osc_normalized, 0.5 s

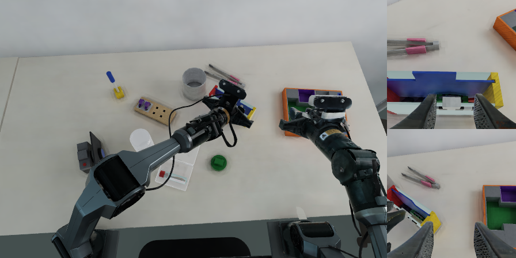R 295 -296 260, 80 6 -60, -2 -99 -13, 39. L 393 -150 129, 60 -46 -66, -61 -79 -1, 37. Camera 10 -5 860, 39 -1 -92, -5 -100 -1

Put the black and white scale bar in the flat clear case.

[0.000, 0.000, 0.000, 0.000, 0.000, 0.000, 0.20, 0.034, -0.031, -0.069, 0.000, 0.000, 0.000, 0.24]
